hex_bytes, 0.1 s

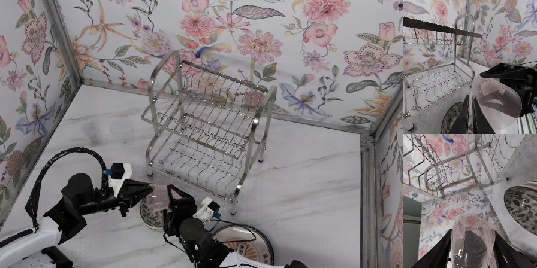R -88 983 516, -45 12 89, -22 95 -24, 63. L -141 971 537, 95 6 30, 31 -16 -94, 6. Camera 1204, 0 80 59, 100 0 0

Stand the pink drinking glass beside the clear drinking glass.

8008048018008008000C9800800800800800800FDC
